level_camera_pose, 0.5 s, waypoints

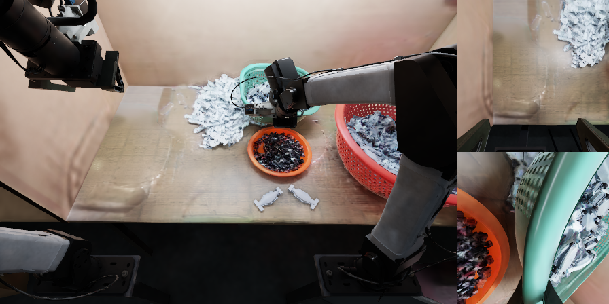R 173 483 526, 14 78 61, 2 -62 78, 14. L -254 254 355, 0 89 45, 100 1 -2, 92. Camera 568, 0 79 61, 100 0 0
R543621381514578561502438578014 L436564339500589545600501498092

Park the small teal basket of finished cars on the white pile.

R544622380509578562506437578000 L436563339500589545600501498092
